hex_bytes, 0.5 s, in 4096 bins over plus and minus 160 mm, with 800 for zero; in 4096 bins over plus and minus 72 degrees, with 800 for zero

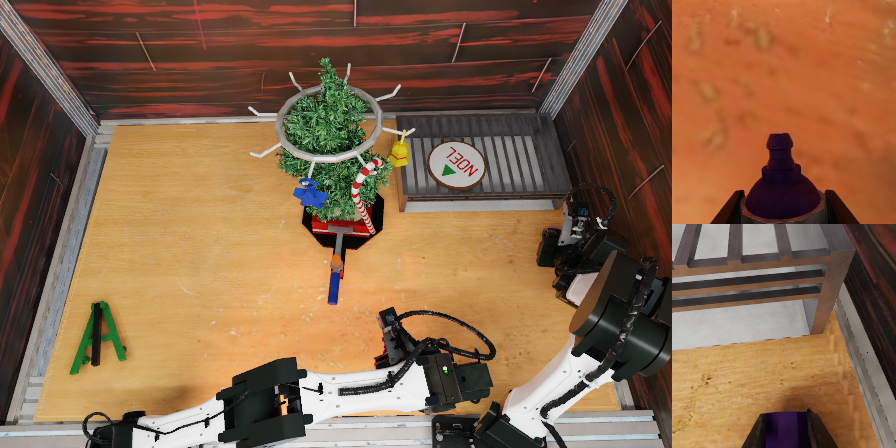R 460 901 433, 7 57 81, 100 0 -9, 24. L 98 901 173, -17 87 47, 93 -2 36, 43. Camera 924, -1 89 46, 100 2 0

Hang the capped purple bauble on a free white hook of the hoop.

A5F79647F82D7F87F8FFF98C7D15877D583387EFFF
